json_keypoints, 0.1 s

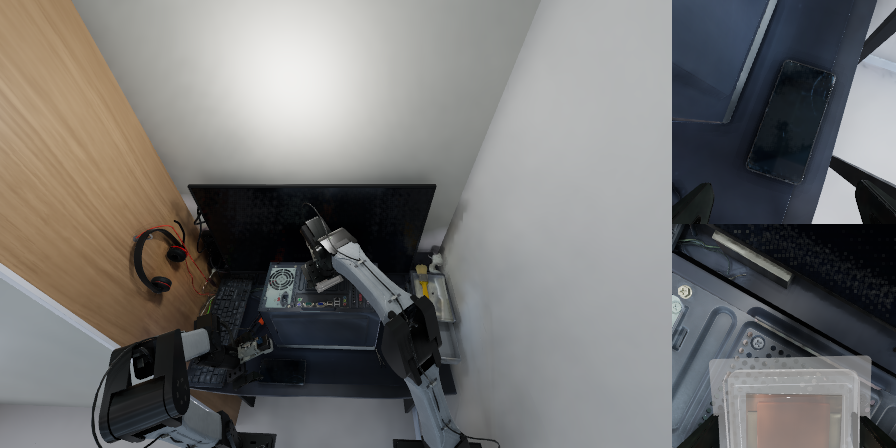R 413 45 301, 31 16 -94, 49 -87 1, 77. L 212 241 124, 17 -50 -85, -94 -34 1, 90. Camera -44 -24 984, 70 4 -71, 4 -100 -2
{"right": {"points": [375.2, 25.6, 412.9, 388.9, 87.5, 300.0, 437.0, 2.8, 301.4]}, "left": {"points": [191.1, 300.6, 226.1, 160.3, 221.8, 124.9, 263.2, 259.2, 123.8]}}

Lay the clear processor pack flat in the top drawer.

{"right": {"points": [375.1, 25.7, 412.9, 390.2, 85.1, 300.0, 435.5, 5.3, 301.4]}, "left": {"points": [191.3, 300.7, 226.2, 160.1, 221.7, 125.0, 263.9, 259.5, 123.9]}}
